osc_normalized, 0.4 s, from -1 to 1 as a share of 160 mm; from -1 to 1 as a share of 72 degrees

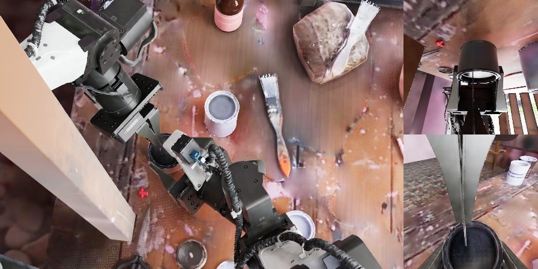R 275 97 61, 32 89 -32, 94 -34 -1, 60. L 277 117 117, -24 -57 -79, 94 -34 -4, 0. Camera 68 -33 980, 27 10 -96, 34 -94 0

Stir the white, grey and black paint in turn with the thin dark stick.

[0.000, 0.000, 0.000, 0.000, 0.000, 0.000, -0.01, -0.003, 0.001, -0.002, 0.000, 0.000, 0.000, 1.00]
